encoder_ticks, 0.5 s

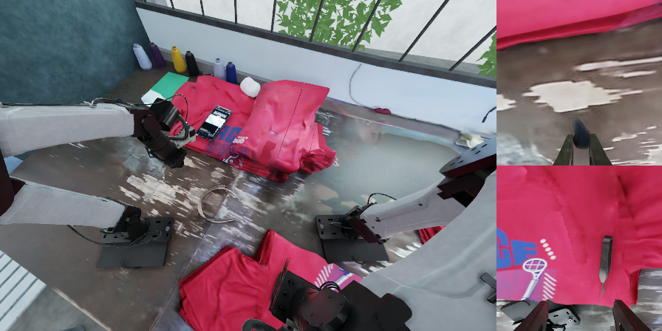R joints 123 91 77 -79 -4 -27, -155 -103 146, -2 -8 -100, 49 87 -8, 57. L joints -21 82 42 -44 2 12, 219 233 35, 9 -7 -99, -54 -84 1, 15. Camera -85 0 563, 49 -2 -87, -2 -100 1
3449,3088,2926,1152,2006,1736,57,1814,2985,2527,1549,2071,2185,15

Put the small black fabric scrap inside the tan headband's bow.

3450,3088,2926,1152,2006,1736,58,1812,2948,2564,1513,2071,2183,12
